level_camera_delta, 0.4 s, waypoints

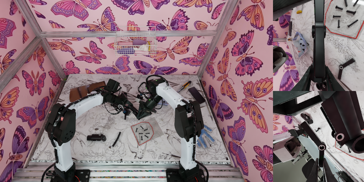R 11 734 393, -60 69 -41, 69 70 17, 9. L -47 770 491, 69 72 10, -58 63 -51, 30. Camera 884, 0 78 62, 100 1 0

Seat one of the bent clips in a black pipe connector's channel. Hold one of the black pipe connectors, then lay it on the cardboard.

R501508508501500500491 L499502498499500500470
